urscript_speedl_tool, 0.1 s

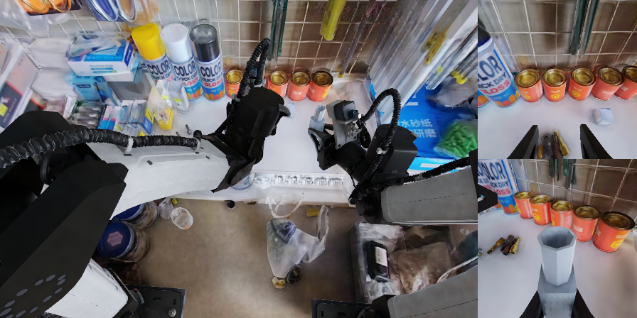R 168 483 326, -43 31 84, 89 -1 46, 25. L 22 431 375, 11 37 92, 99 -1 -11, 41. Camera 549, -3 89 46, 100 3 0

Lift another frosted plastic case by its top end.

speedl(in_tool([-0.031, -0.037, 0.130, 0.02, 0.03, 0.04]), a=5) # right
rq_move(255) # right
speedl(in_tool([0.030, -0.124, -0.031, -0.05, -0.02, 0.05]), a=5) # left
rq_move(146) # left
